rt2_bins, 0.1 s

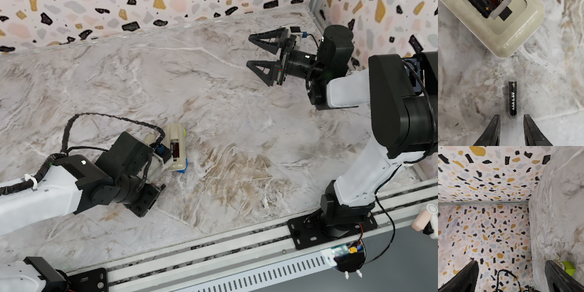R 387 -216 193, 60 80 -1, -2 -1 -100, 74. L 167 89 29, 21 -27 -94, -79 -61 0, 27. Camera -126 -4 698, 49 -12 -86, -25 -97 0

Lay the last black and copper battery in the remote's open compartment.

0 128 128 128 128 128 128 53 128 128 126 128 128 128 178
